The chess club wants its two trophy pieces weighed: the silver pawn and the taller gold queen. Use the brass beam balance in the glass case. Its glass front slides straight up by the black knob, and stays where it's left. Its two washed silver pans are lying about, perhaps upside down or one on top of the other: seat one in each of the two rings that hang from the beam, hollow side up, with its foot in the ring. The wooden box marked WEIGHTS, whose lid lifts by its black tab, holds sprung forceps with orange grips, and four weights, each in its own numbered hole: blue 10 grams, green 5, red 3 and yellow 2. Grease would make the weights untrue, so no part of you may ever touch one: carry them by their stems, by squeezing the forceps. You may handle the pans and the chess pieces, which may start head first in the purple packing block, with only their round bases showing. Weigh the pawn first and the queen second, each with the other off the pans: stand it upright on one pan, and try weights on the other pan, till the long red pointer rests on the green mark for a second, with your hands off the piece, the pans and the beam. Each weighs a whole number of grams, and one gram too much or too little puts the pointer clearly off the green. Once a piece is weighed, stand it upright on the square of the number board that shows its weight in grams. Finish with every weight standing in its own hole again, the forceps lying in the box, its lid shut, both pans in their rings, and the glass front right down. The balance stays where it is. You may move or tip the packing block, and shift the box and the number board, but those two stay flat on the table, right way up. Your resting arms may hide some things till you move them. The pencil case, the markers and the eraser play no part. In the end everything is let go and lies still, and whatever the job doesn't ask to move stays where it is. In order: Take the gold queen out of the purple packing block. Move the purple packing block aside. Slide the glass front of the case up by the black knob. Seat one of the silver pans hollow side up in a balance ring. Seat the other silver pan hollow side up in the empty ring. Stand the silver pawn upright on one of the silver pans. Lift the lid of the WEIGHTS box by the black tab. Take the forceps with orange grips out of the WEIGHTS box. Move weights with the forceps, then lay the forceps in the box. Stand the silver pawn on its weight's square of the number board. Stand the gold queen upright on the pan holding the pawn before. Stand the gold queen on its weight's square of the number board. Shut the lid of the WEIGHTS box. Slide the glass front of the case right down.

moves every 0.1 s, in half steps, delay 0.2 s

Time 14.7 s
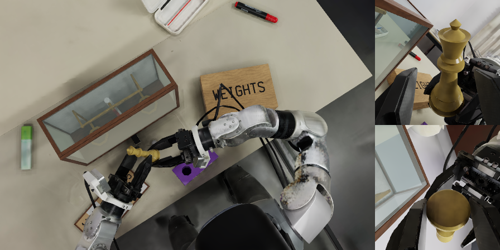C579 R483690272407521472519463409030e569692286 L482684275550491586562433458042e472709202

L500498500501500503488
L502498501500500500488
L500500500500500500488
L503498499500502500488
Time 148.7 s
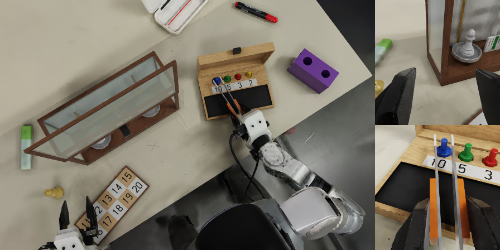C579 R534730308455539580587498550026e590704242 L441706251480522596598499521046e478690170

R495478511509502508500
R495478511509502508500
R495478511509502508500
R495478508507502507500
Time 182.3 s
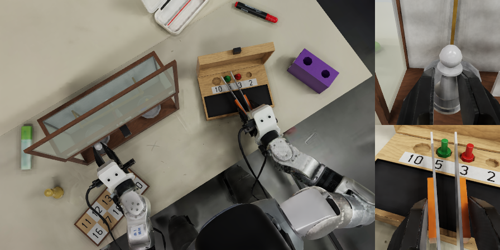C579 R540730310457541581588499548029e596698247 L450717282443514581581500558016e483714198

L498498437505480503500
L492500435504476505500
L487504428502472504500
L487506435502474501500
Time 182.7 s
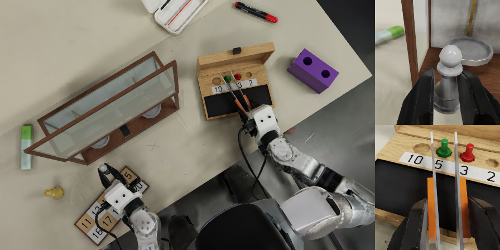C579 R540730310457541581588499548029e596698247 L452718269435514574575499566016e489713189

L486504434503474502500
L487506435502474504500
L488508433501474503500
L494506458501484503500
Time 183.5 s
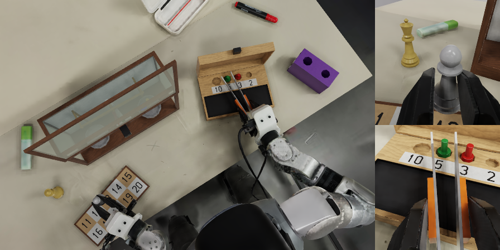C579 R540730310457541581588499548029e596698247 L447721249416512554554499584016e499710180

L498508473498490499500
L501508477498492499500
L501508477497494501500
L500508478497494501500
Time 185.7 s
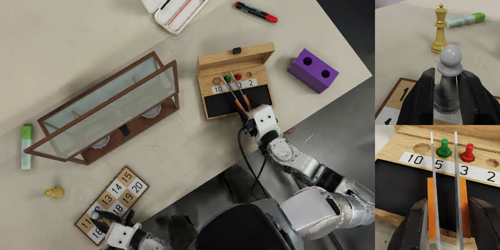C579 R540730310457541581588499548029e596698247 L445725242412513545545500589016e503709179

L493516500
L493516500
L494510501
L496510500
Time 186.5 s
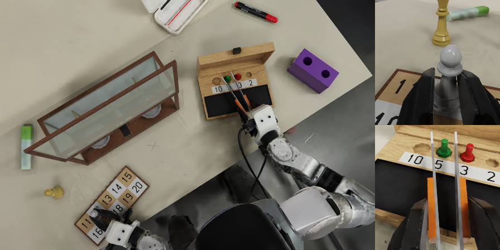C579 R540730310457541581588499548029e596698247 L444729243411512544544500590016e502710181

L498506499496500500517
L498502499498500499512
hold
hold
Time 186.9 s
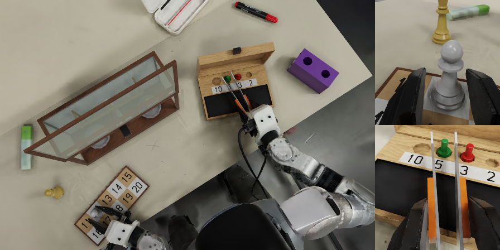C579 R540730310457541581588499548029e596698247 L444730242411513544545501589031e502710181

hold
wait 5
L524496489
L548490476
L550468478504508500516
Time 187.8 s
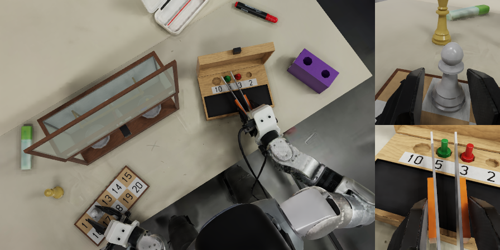C579 R540730310457541581588499548029e596698247 L444730242411513544545501589032e503709180

L535446489509516501516
L501422506512528500510
L475414513514534497500
L444418516508538498500
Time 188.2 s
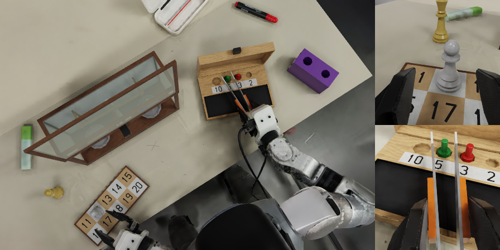C579 R540730310457541581588499548029e596698247 L450725238414513549550500587047e505704174

L426428515504538498500
L416450512499536502500
L411470509496534502500
L428488501496520502500
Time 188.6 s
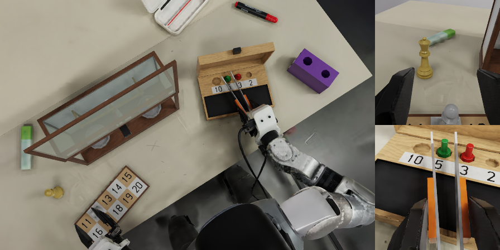C579 R540730310457541581588499548029e596698247 L441711243432511572573498569048e492696168

L432506499496522502500
L436518504498528503500
L435532506498532503500
L447536501499526502500
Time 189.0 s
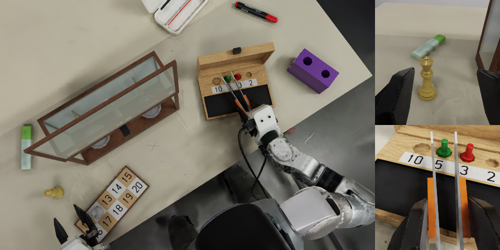C579 R540730310457541581588499548029e596698247 L431712245447513584585500553048e482694171

L461540498498522499500
L469534497498516499500
L474528495497512501500
L480522494499510502500
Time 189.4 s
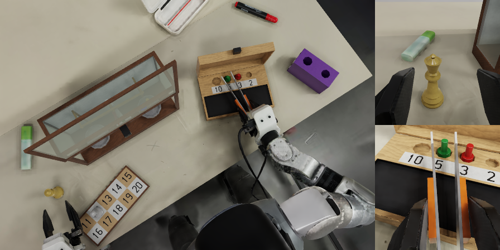C579 R540730310457541581588499548029e596698247 L425718248463513592593499538048e476698177

L482518495499508502500
L483516494499506502500
L483514496499504502500
L483514496499504502500
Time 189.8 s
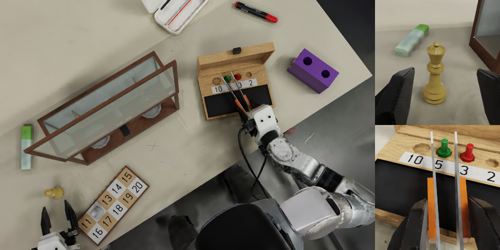C579 R540730310457541581588499548029e596698247 L424722248470513594595498531048e473700182

L483510496501504503500
L485506493
L488502492
L490496494
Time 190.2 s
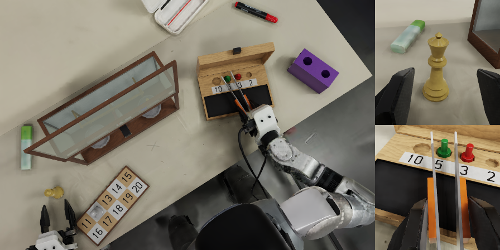C579 R540730310457541581588499548029e596698247 L423724249474513596596498527048e472701185

L491494496
L489492498
L489494498
L492494497
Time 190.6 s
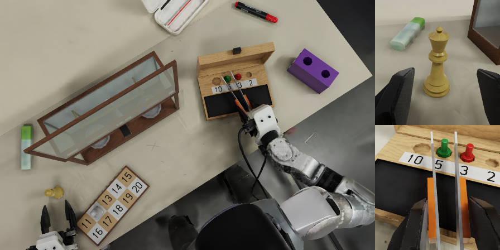C579 R540730310457541581588499548029e596698247 L423725248474514596596498526048e472702186

L495496497
hold
hold
hold
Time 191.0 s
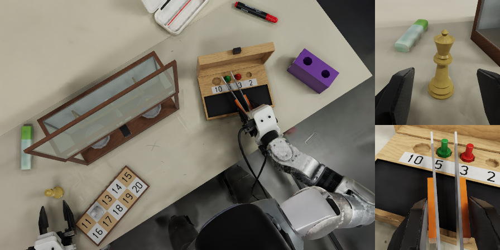C579 R540730310457541581588499548029e596698247 L422724248473513595596499528048e471702186

hold
L493504515
L488508526
L489516528
L497520515
L499520513
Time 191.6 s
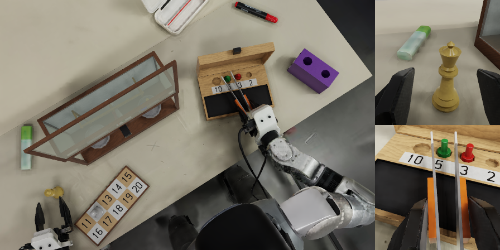C579 R540730310457541581588499548029e596698247 L420723251472511595596500528048e470702189

L499516513
L499518516
L501518513
L501518513
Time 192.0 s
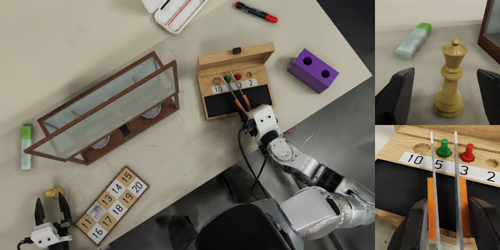C579 R540730310457541581588499548029e596698247 L418726254472512595596500528048e469703193

L502518511
L502518511
L505514508499502497494
L506510506499502497494
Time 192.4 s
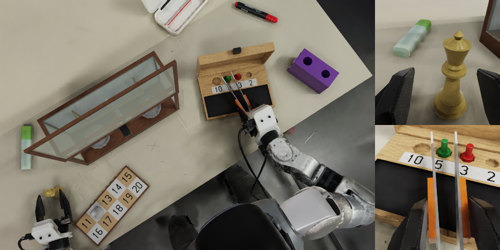C579 R540730310457541581588499548029e596698247 L418728255472513595596500528048e469704195

L506508506499502497488
L506506506498502499488
L506506506498502499488
L506504506498504499488
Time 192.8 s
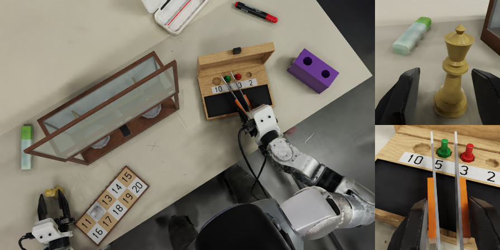C579 R540730310457541581588499548029e596698247 L418729255472513595596499528034e468704196

L504502505501502498488
L502502504500502500488
L500502500498500499489
L500500500500500500490
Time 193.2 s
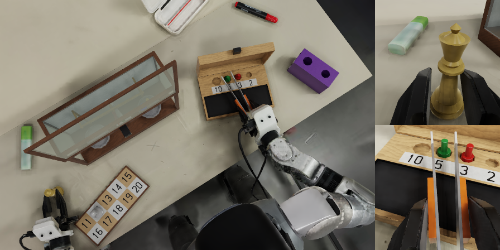C579 R540730310457541581588499548029e596698247 L418729256473513595596499527018e468704197

L502500501500500500494
L500500500500500500494
L500500500500500500494
L500500500500500500504
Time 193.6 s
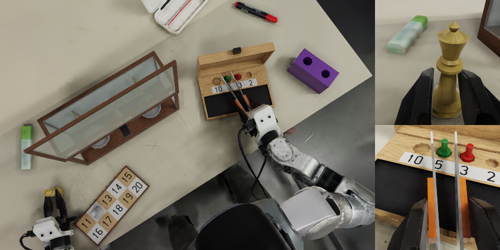C579 R540730310457541581588499548029e596698247 L419729256474513596596499527017e468704196

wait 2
L500482500
L500464500
L510442506498500499500
L514428516500500500500
L538430527501498498500
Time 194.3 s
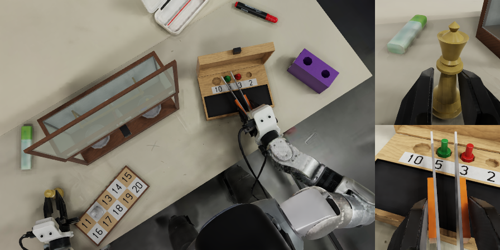C579 R540730310457541581588499548029e596698247 L419726255473516595596500527017e469702192

L552436534502496497500
L560442536502494497500
L564448537508492498500
L570458535512488496500
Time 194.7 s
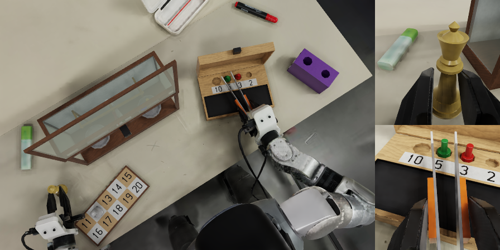C579 R540730310457541581588499548029e596698247 L427717259472519594596499529017e471699184

L570466531514488497500
L573478535511486498500
L570488535507484500500
L568494534506486502500
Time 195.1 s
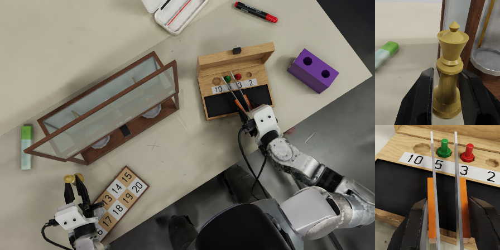C579 R540730310457541581588499548029e596698247 L437712264466514593594494535017e474699181

L549494524505490503500
L537500524500492504500
L528504523497492505500
L529508526495492504500
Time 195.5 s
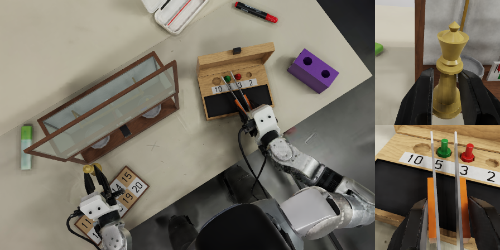C579 R540730310457541581588499548029e596698247 L447711270459511590590493542017e477704183

L525510521495492504500
L520506517497494505500
L517504514497496505500
L516504513
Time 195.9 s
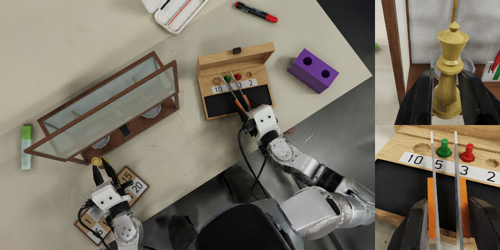C579 R540730310457541581588499548029e596698247 L452713274454513588588496547017e478708187

L516502513498496503500
L516502513
L514502511
L510498506
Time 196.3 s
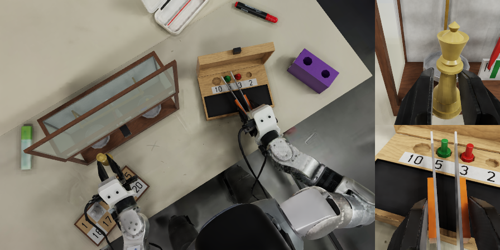C579 R540730310457541581588499548029e596698247 L454714276452514586587498549017e479709189

L505496503
hold
L503496502
L503496502
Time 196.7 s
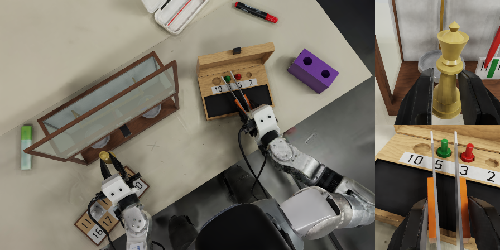C579 R540730310457541581588499548029e596698247 L455714277451514586587499549017e479710190

L502496501
L502496501
hold
hold
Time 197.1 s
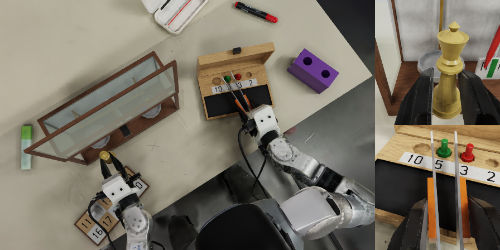C579 R540730310457541581588499548029e596698247 L455714277451514586587499549017e479710190

hold
hold
L489502517
L479504536
L468512546
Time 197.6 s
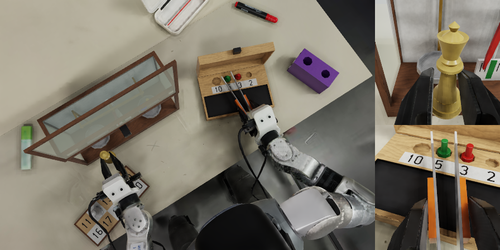C579 R540730310457541581588499548029e596698247 L455713278452512587587499549017e479710192

L470520543
L480520528495498497500
L482518524
L483514522
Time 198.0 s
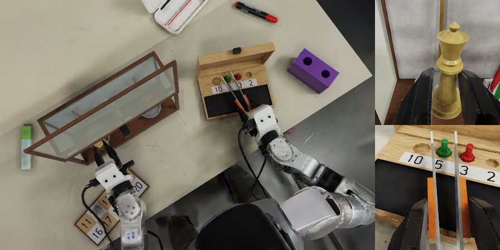C579 R540730310457541581588499548029e596698247 L450713286451512586587499550017e477711199

L484512525499500497500
L487510520
L490506512
L492508509
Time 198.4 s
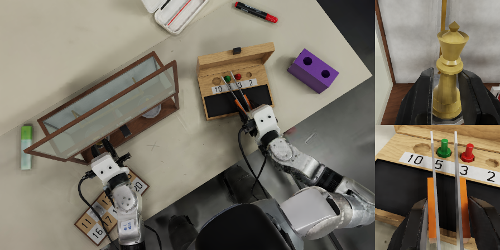C579 R540730310457541581588499548029e596698247 L448715289451513586587499550017e476712203

L493512507
L496510507
L497512505
L498514503
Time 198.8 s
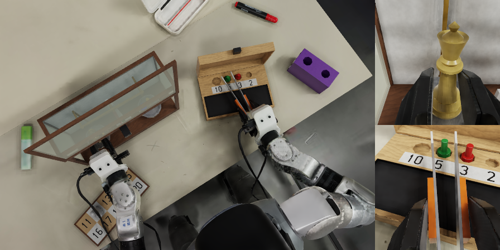C579 R540730310457541581588499548029e596698247 L447717291451513586587498550017e476712205

L499512502
L499506502
hold
L500504500500500500516
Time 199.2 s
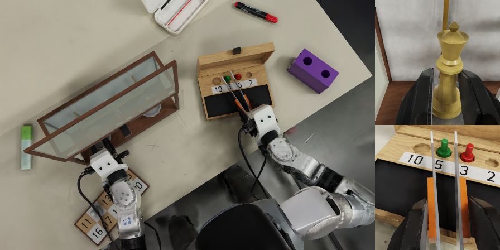C579 R540730310457541581588499548029e596698247 L447718291451513586587498550017e477712205

L500502500500500500516
L499502502500500500511
hold
hold
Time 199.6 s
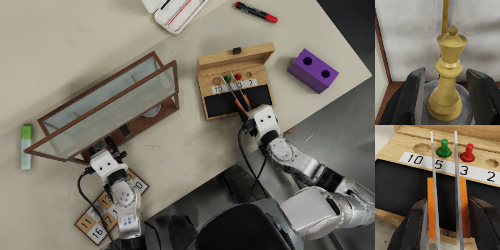C579 R540730310457541581588499548029e596698247 L447718291451513586587498550032e477713205

hold
hold
hold
hold
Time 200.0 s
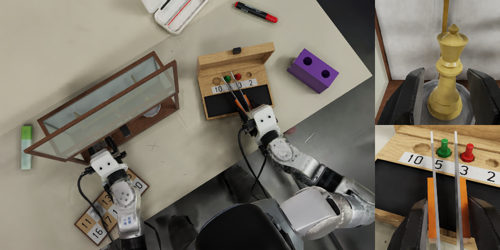C579 R540730310457541581588499548029e596698247 L447719291451513586587498550032e477713205

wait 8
R500508500 L515496474
R502516501 L529492447
R500514500 L540484431
R497506501 L542478432
L524470432
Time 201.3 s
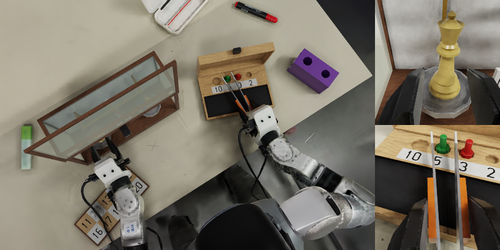C579 R541732310457541581588499547029e596698247 L451719284451514586587498549032e479712198

L509462430
L499466454
L499478480
R497500501499502502471 L498490496
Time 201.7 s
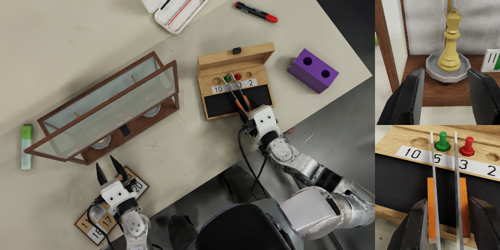C579 R541732310457541581588499547029e596699247 L453716273451514586587500550032e481709188

R500500500499502502471
R500500500500500500479
R500502500500500500479
R500502500500500500479
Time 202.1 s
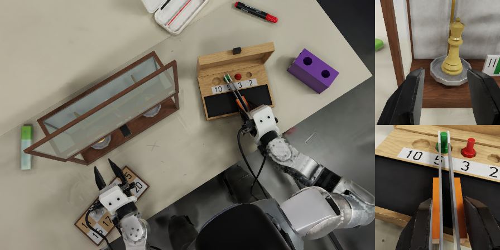C579 R540731310457541581588499547022e596699246 L453714272451512586587499550032e481708186

R502492501
R500482500
R495464492500496500490
R491454487500492500490
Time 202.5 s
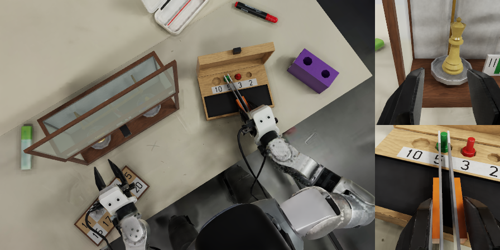C579 R540731310457541581588499548022e596698247 L453714272450512586587499550032e481708185

R480462468501478503490
R469472452501466506490
R457478441503458507490
R450476441506454506490
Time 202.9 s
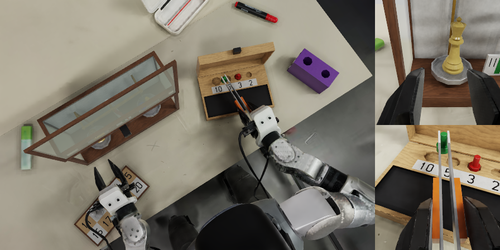C579 R538725306448541575582500557022e599695247 L453714272450512586587499550032e481708185

R440478442505454508490
R437478443502456508490
R430478450501460510490
R422474459500464512490
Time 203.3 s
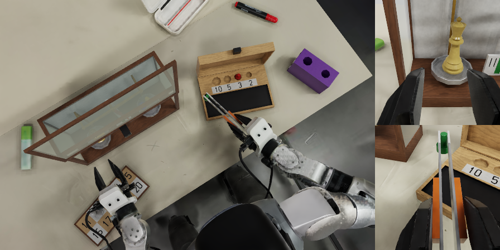C579 R530722297431537562567501574022e601692248 L453714272450512586587499550032e481708185

R434484469499472509490
R435486479496480507490
R429486488493484507490
R426484493493488507490
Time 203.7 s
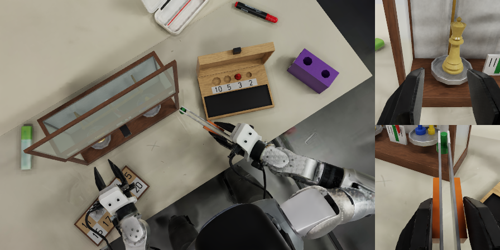C579 R516717292417530547550504587022e596696255 L453714272450512586587499550032e481708185

R427490496492496502490
R433494500492504497490
R440498502493508493490
R463506498494506491490
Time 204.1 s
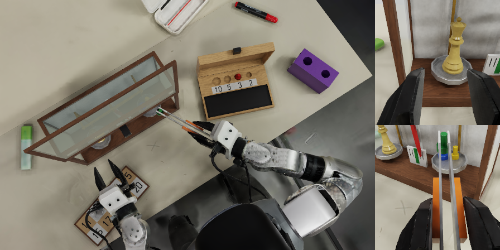C579 R504712292414526543546507589022e589702261 L453714272450512586587499550032e481708185

R472508496495514485490
R474508495495524478490
R478502490497518482490
R491512487499516480490
